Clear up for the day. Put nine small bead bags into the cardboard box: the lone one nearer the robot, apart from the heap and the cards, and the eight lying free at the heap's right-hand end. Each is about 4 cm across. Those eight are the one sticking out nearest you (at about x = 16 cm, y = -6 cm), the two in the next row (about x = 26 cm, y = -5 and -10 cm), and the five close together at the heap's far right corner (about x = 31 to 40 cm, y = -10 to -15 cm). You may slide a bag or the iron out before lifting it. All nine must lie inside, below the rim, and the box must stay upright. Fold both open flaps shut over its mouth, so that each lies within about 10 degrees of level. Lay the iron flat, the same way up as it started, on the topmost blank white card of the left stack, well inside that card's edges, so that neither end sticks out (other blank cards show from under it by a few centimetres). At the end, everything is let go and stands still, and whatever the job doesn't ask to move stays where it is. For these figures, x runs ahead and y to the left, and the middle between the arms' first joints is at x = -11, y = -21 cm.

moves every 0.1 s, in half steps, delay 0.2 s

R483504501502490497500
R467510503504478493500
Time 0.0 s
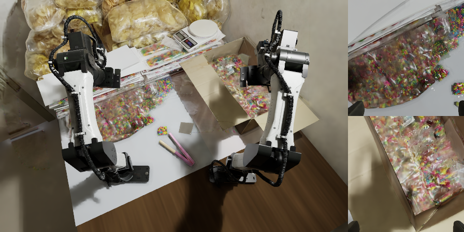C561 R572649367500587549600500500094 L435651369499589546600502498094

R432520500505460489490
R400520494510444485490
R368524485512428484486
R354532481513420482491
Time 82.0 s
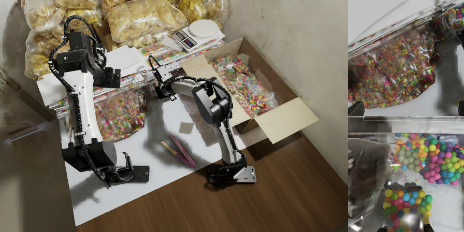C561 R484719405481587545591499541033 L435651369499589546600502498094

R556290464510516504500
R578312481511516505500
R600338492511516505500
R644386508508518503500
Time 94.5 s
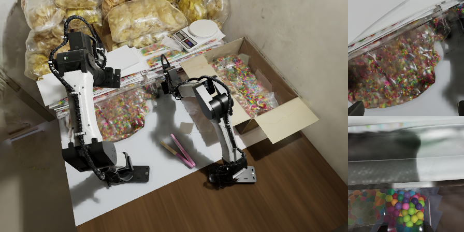C561 R490723421476571566594500535033 L435651369499589546600502498094

R524310413499512497500
R520294427508508503500
R526296436510508504500
R548320464511506505500
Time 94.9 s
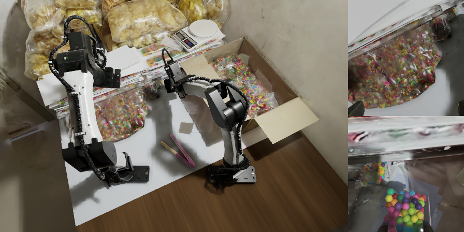C561 R495706411481575564595498530033 L435651369499589546600502498094

R569338484513506506500
R609382507511506505500
R645414529510508504500
R659440541508506503500
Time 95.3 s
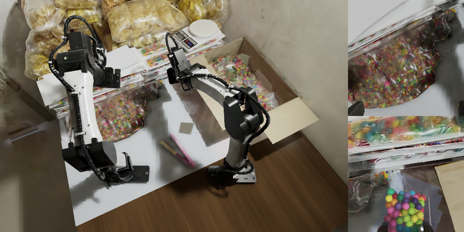C561 R502682407483572568597499525033 L435651369499589546600502498094

R652454541508502503500
R638460539508498503500
R632458542510496504500
R633452555512498503500
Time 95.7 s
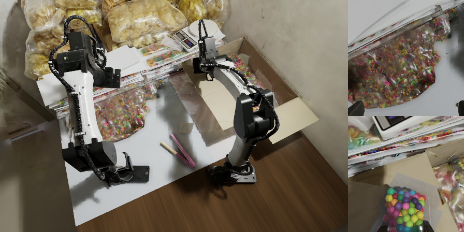C561 R536679417494572569599499510033 L435651369499589546600502498094

R633452570517498503500
R626476574519500500500
R615494572520500498500
R584530562520498498500
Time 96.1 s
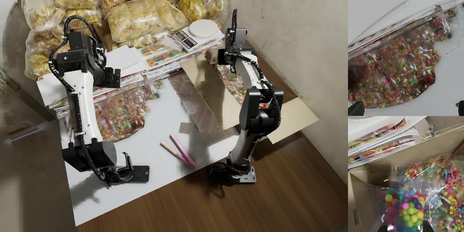C561 R565676427500571571600500500033 L435651369499589546600502498094

R562550560523496498500
R527576540519492500500
R504604524512492500500
R488594511507490500500
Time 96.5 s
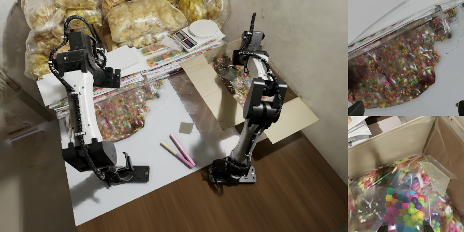C561 R581689432504570571600500494033 L435651369499589546600502498094

R485564512509490501500
R487514518515490498500
R486484522518490497500
R486484515514492500500
